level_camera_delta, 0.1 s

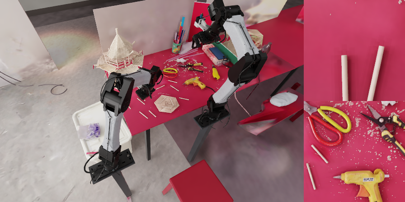R 266 520 815, -24 87 44, 89 1 46, 95. L -59 777 659, -25 92 30, 72 -3 69, 17. Camera 836, 0 78 62, 100 0 0

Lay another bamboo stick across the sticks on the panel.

R500500500 L492529501496498502501
